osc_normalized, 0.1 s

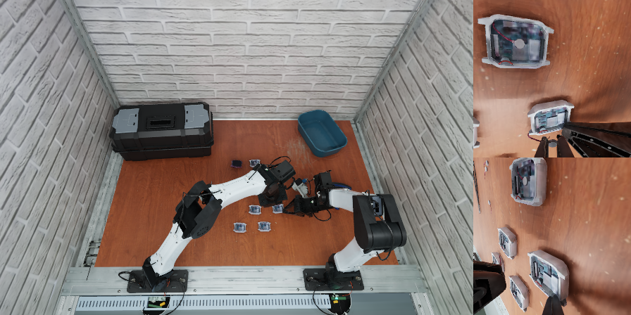R 249 -163 22, 8 75 -65, 6 -66 -75, 0. L 270 -123 53, 6 -29 -95, 13 -95 30, 6. Camera -148 50 987, 56 -2 -83, -1 -100 1

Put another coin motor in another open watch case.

[-0.002, 0.003, 0.002, 0.000, 0.000, 0.000, 0.99, 0.000, 0.000, 0.000, 0.000, 0.000, 0.000, 0.95]
